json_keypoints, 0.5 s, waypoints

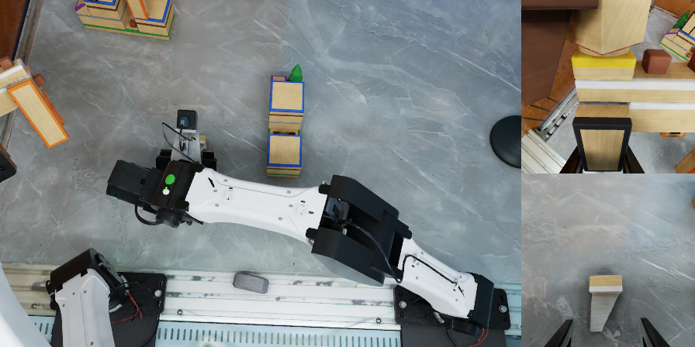R 251 172 48, 70 -1 -71, -2 -100 -1, 52. L 158 421 281, 58 42 -69, 57 -82 -2, 31. Camera -30 42 792, 32 0 -95, 4 -100 1
{"right": {"points": [166.9, 173.0, 133.3, 252.3, 207.6, 48.4, 250.6, 135.6, 48.0]}, "left": {"points": [88.4, 370.3, 364.1, 173.2, 399.9, 280.4, 143.7, 442.1, 281.3]}}

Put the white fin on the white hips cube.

{"right": {"points": [191.7, 174.5, 114.2, 276.6, 207.9, 28.2, 274.2, 135.7, 28.1]}, "left": {"points": [88.4, 370.3, 364.1, 164.1, 412.8, 280.7, 152.7, 429.2, 281.0]}}
